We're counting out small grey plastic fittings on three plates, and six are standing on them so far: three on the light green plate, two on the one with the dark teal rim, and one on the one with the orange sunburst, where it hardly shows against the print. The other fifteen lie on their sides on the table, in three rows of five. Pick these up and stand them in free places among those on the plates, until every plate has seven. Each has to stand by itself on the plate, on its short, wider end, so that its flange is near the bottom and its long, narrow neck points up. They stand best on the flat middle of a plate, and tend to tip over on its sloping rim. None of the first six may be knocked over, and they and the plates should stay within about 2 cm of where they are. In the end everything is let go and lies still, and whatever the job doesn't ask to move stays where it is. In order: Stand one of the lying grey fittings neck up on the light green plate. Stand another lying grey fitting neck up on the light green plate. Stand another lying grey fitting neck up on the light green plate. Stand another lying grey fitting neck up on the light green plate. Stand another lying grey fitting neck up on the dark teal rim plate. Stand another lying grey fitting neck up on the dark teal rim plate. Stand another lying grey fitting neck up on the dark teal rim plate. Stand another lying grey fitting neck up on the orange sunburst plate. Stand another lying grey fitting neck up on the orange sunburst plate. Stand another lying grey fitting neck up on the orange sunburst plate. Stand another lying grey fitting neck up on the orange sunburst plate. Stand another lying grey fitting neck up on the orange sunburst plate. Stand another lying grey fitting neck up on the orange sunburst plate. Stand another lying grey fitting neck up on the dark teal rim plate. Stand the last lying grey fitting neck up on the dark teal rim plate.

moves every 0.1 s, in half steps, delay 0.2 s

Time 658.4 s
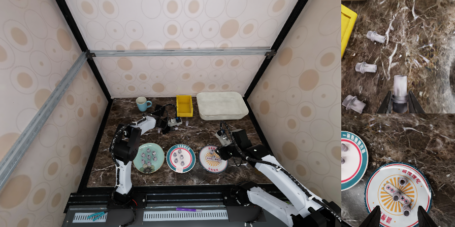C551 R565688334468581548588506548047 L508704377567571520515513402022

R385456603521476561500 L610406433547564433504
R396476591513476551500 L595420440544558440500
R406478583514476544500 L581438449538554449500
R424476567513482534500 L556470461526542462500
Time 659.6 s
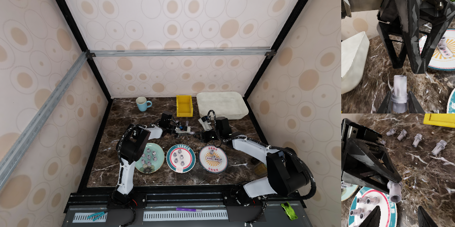C551 R538692358432560541571540558047 L533694363596528495485537408022

R484476509512494508500 L505484493506504495500
R485478507510496507500 L502488497
R489484505507496505500 L500492500
R495490504 L498494499500500500490
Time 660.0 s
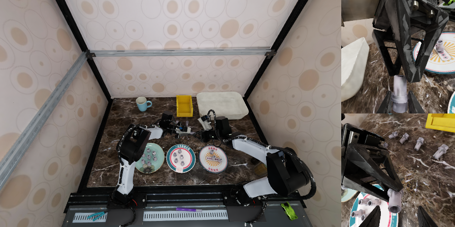C551 R537690359430558542569540560047 L534692362597525492482540410022

R499496502 L498496499
L498496499499500502504
R503504499
R503504499
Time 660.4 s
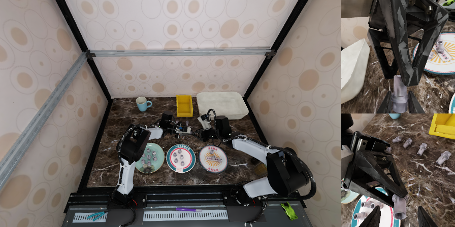C551 R536688360428555542567540562047 L534692362597524492482541411022

R503504499 L497496501
R503504499 L499494502
R503504499 L499494502500498500490
R503504499 L501496503501498498504
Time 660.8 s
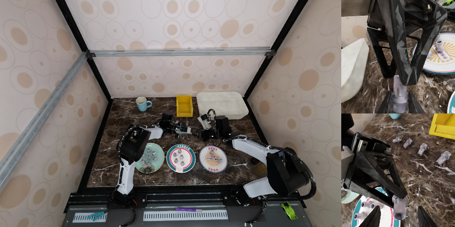C551 R536688360428555542567540562047 L534692361597525492482540410022

R503504499 L501498503
hold
L501500503500498500490
L499502502500498500504
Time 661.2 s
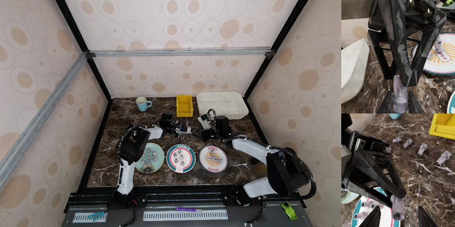C551 R536688360428555542567540562047 L534691361597525492482541411022

hold
hold
L501502503500500500490
hold
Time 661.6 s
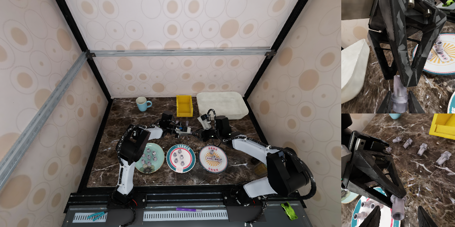C551 R536688360428555542567540562047 L534691361597524492482541410022

L501500503500500500504
R499502497498500499462
R501502498498500499462
R500502500498502499480 L501500503500500500490
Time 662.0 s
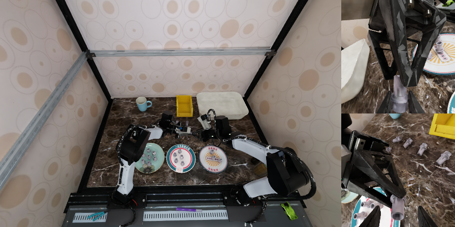C551 R536688360428555542567540562038 L534691361597524492482541410022

R502502501500502500495
R502502501500502500495 L501500503500500500504
R503502502500502500495
R502502501500502500504 L501500503500500500517
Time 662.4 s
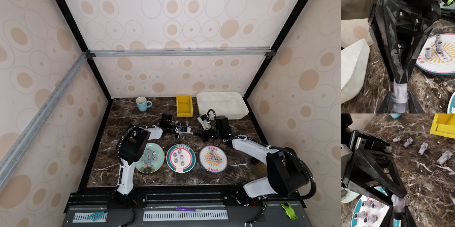C551 R535688359428555542567540563014 L534691362597524492482541410022

L501500503500500500517
R506498499 L491504506499498502511
R511494495502504501500 L483508507495494504500
R530506477496510495500 L470528523475476515500
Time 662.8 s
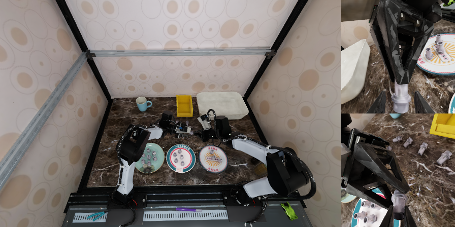C551 R535688359428555542567540563014 L534691362597524492483541411037

R551518462490516486500 L457548541457460526500
R568510440488520479500 L453554550439440538500
R573502426487522474500 L455550554429426546500
R575502413487522469500 L465538558425414548500
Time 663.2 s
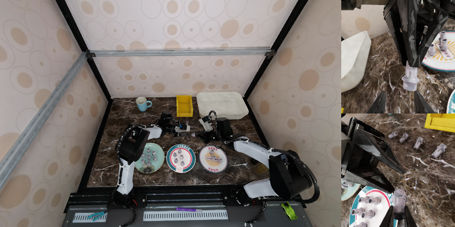C551 R538690357431558543570539560014 L532693364596527497487535407037

R579510404487520466500 L468524568427406549500
R580526395485518463500 L474520569431398547500
R579534389483516461500 L473528567433394548500
R578542388482512459500 L469540566438388547500
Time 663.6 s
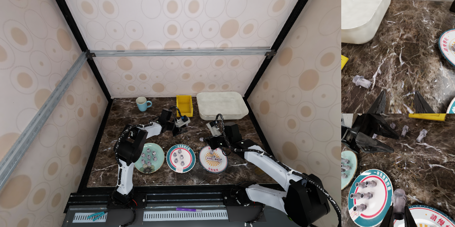C551 R550687346445568549581530550014 L526698376583553520524499403037

R579546389481510457500 L465556568443382548500
R574552393479506456500 L470578567454384546500
R569554397478502455500 L476590563462388544500
R553552420472498459500 L484586552475402536500
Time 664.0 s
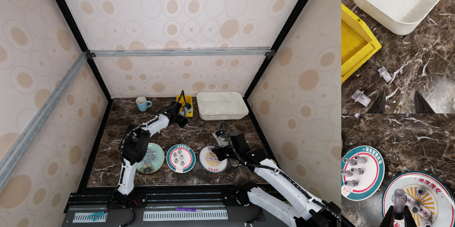C551 R560689330460578548588517545014 L528694389557571541569486429037

R538546441470496462500 L488574545486416531500
R524536465474496470500 L488566528493436524500
R510520482480496476500 L494558520496454519500
R505502493492498487500 L485550504497470518500
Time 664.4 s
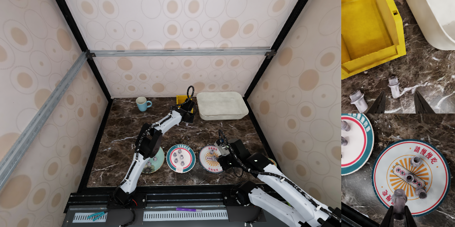C551 R565695320473588540589507546014 L531701398530581550592490461037

R503492499 L483540500497482515500
R504490498 L479534495497488515500
R504492498 L482528497498492510500
R504492498 L487528498498494510500
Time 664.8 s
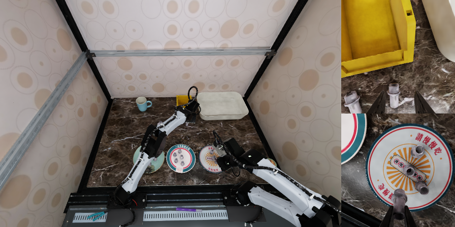C551 R566699318481593531588502547014 L532705401518582554597494477037

R501492498 L488530496498496510500
R501492498 L490530498498496510500
R501494498 L493522495497498508500
L498512496
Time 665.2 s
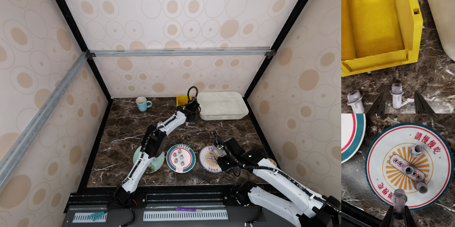C551 R567698318482593531588502547014 L531706401515583554598496480037

hold
L503490502
L503492502
L502494501
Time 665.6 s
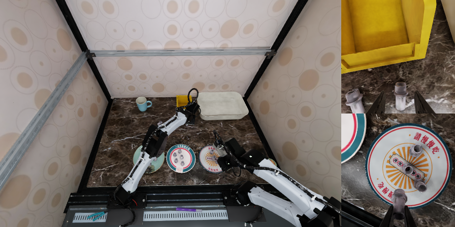C551 R567698318482593531588502547014 L530710401512584553598499481037

hold
hold
R497518505486500493500 L500510500
R493538510471498482500 L501520503499500502500
R492550512464498478500 L501532503496500502500
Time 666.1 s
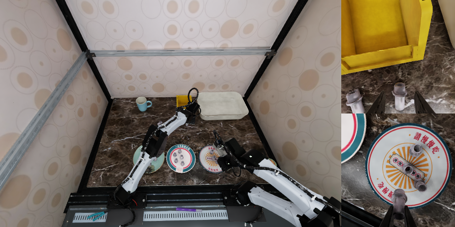C551 R567698318482593531588502547014 L530709401512584553598498480037

R494558508463498477500 L501544503
R498534503477498487500 L501548503495500504500
R497512505492498494500 L499542502
L501532503
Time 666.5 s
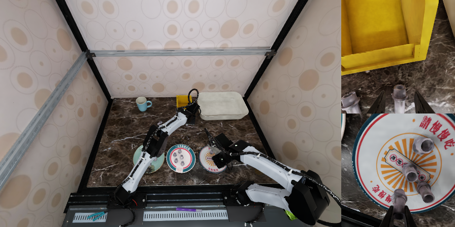C551 R566705319493599513588500547014 L530712401511585552598499480037

R501504498 L501522503497498501500
R501504498 L502516504
R501504498 L502514504
R503514492492498497500 L498514499
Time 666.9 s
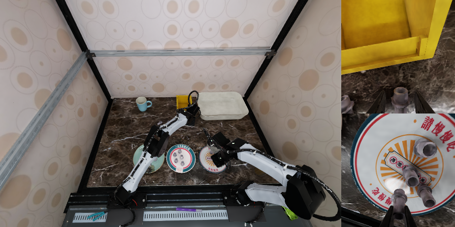C551 R565706320494599511588500547014 L530716401510586551598500481037

R505524489487498494500 L497510498
R505526489486500493500 L497510498
R504522491487500494500 L497510498
R505512493493498495520 L497510498499500502477
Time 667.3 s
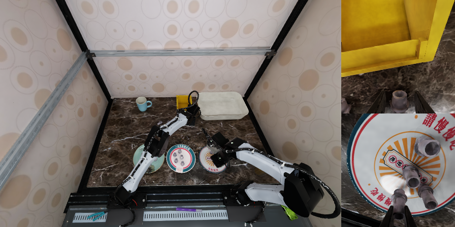C551 R566707319496600508588500547014 L531716402510585551598500481037

R502504497497500498520 L497510498499500502477
R501494498503500502513 L498510499499500502487
R501488498507500505500 L498508499499500502494
R501484498510500507500 L497500498500500500494
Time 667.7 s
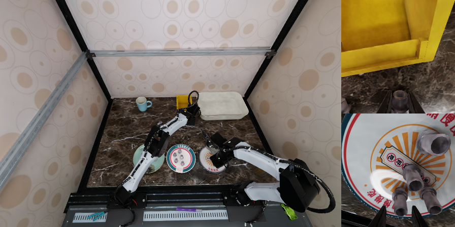C551 R566709319498600505588499547033 L531716402510585551598500481022

R502482497512500508500 L497492498501500498494
R502474497518498513500 L506478477492500490504
R502466497523498516500 L515464457484500481500
R483434527549490524500 L520442426465496463500
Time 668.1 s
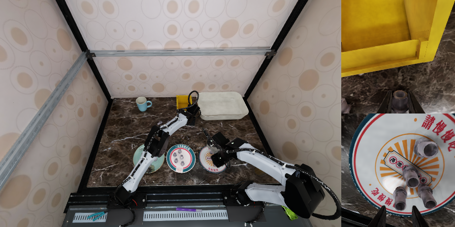C551 R565706320494599512588500547033 L531716402510585551598499481022

R463406560572484530500 L523418399447492446500
R443388582595476532515 L519396382432484433500
R432382591608470531515 L518374383425478426500
R417392596604472521507 L512372384416472427500
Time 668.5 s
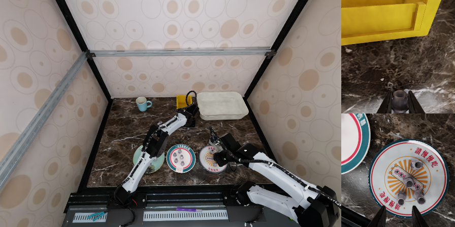C551 R562693325479590537586499551037 L533715392520591536598484487022

R405394605602474515500 L508384384410470433500
R394416611589482506500 L505406384406470442500
R394436614576488499500 L503422383403474450500
R407466606559496495500 L504430400414478460500
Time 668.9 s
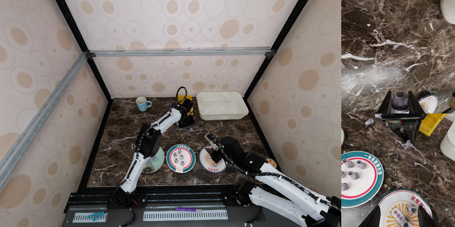C551 R550681336462563568577480561048 L533703378545589508588455514022

R424482596551500494500 L502432416425480465500
R448486578540504499500 L500438444443484473500
R464496563530504499500 L497446462457486478500
R480494554519506501500 L498446474474492482500
